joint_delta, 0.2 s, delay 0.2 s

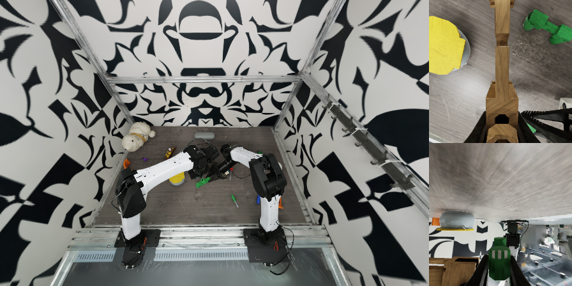R joints 23 116 78 -56 -56 82, 266 -33 81, -38 75 -54, -88 -48 -4, 22. L joints -51 114 101 -71 -15 -77, 281 26 126, 23 12 -97, 47 -88 0, 26. Camera -54 -57 801, 63 -1 -78, -1 -100 1

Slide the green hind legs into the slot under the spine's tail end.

R511513511502471527478 L499496496504502500474
